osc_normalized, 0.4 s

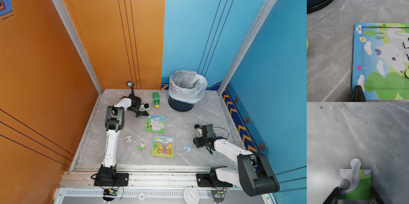R 245 -257 14, 41 12 -90, 28 -96 0, 40. L 465 106 18, -9 -81 -58, -99 10 1, 0. Camera -122 48 897, 64 1 -77, 1 -100 -1

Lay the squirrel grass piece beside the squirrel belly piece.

[-0.013, 0.015, 0.203, 0.016, -0.111, -0.004, 0.21, -0.001, -0.005, 0.000, 0.000, 0.000, 0.000, 1.00]
